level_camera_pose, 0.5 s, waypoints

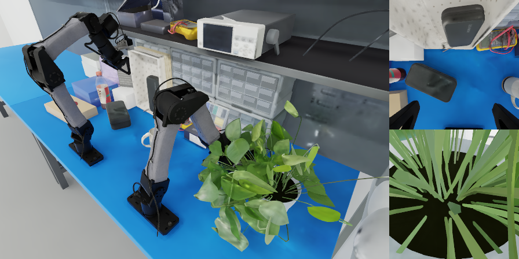R 206 616 536, 69 40 -60, -63 -8 -78, 92. L -333 353 996, 32 89 33, 73 -1 -69, 92. Camera 663, 0 57 82, 100 0 0
R551654384569540440437492422092 L417588499532589533573499431092

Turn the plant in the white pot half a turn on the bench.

R551648373575526439438497422092
